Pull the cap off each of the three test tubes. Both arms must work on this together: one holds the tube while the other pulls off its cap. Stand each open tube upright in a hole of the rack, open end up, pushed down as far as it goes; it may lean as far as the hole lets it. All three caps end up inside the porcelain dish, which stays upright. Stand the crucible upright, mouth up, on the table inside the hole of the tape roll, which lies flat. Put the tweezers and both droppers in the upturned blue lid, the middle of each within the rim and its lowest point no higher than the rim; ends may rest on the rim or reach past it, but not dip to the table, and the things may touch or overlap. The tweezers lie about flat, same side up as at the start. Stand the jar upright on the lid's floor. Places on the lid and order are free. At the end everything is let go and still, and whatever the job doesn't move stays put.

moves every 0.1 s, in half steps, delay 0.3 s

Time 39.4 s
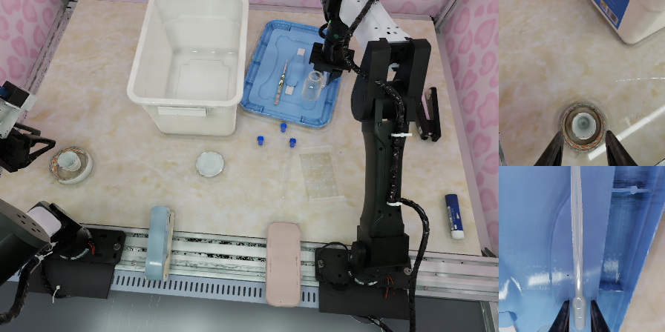C567 R548675385499600498596500473021 L397646326536576553584498445041

R500496502
R500496502
R500468502
R500442502
R498396500507494508508
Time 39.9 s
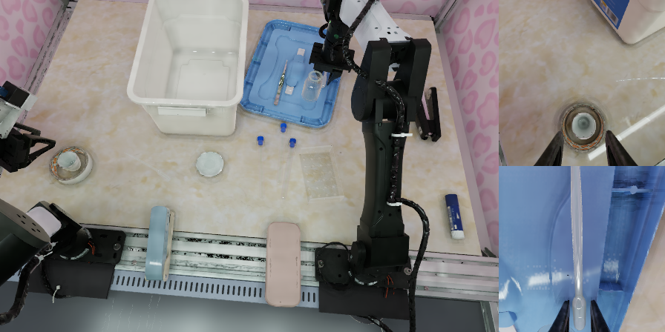C567 R548675385499600498596501473021 L397646326536576553584498445041

R497370492511486513508
R496360472516472525505
R495344464525460532500
R487340457533450538500
R472348452535444537500
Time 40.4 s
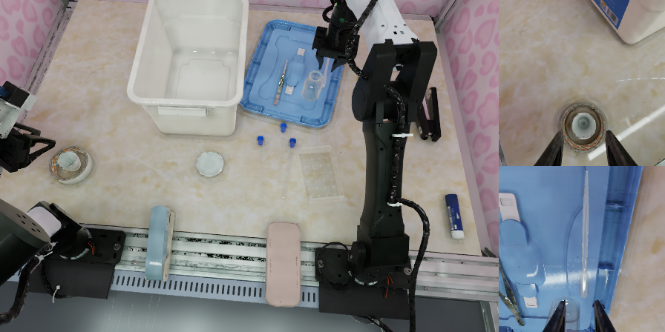C567 R547662387495600504597505476028 L397646326536576553584498445041

R438388429530434526500
R413418411527428516500
R391458390522428502500
R381472393524432494500
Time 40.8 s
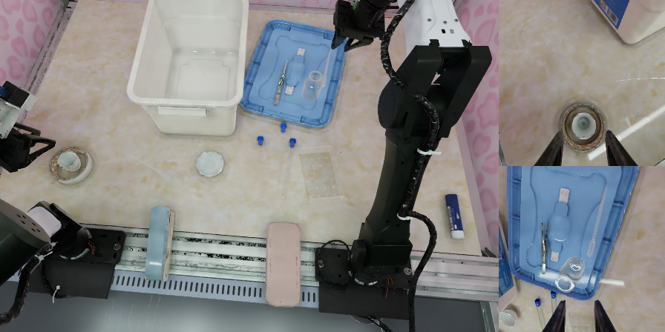C567 R548637379478596517597523497028 L397646326536576553584498445041

R384490397525438486500
R390502404524444478500
R400512408522450472500
R405514409522454470500
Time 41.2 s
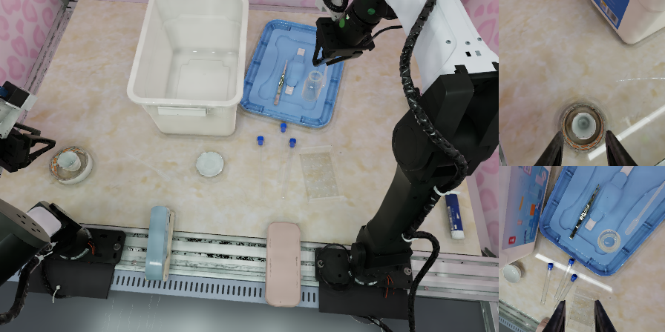C567 R536631361471595514593524528028 L397646326536576553584498445041

R407516409522458470500
R408516407522462470500
R405520413520466472500
R401524417518470475500
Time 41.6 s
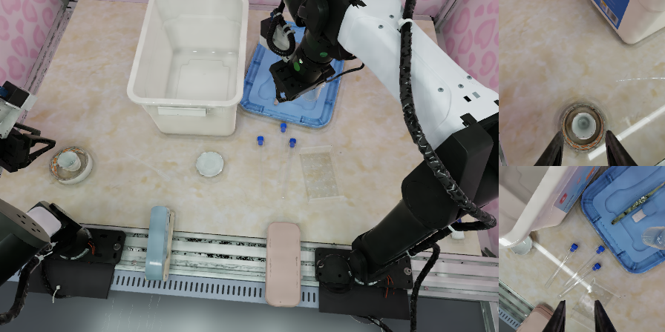C567 R516633337478597513578509561028 L397646326536576553584498445041

R394536432514476479500
R385552441511480481500
R371570466507488487500
R358572485506492496500
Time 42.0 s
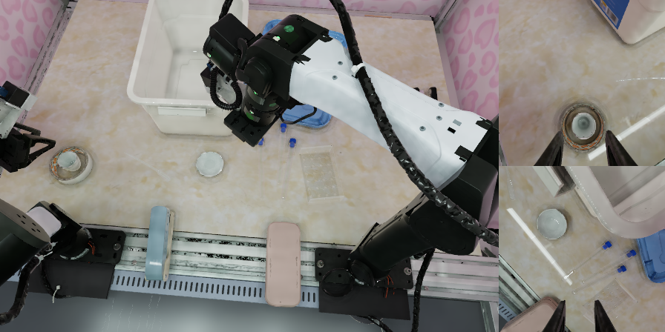C567 R500636319486598515560496580028 L397646326536576553584498445041

R354570511503500508500
R354574528497504514500
R368570530495506516500
R376566526493506517500
